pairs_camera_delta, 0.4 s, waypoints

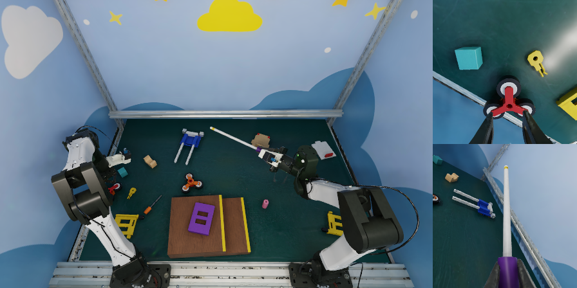R 172 25 873, -75 -42 51, 41 -90 -13, 20. L -434 140 919, 4 61 79, 64 59 -48, 30. Camera 892, -1 -63 -78

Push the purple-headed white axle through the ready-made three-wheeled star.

R: position x=+0 y=+0 z=+0 grip=-20 | L: position x=-6 y=+10 z=-1 rotation rx=-1.7 ry=-1.6 rz=+0.7 grip=+1
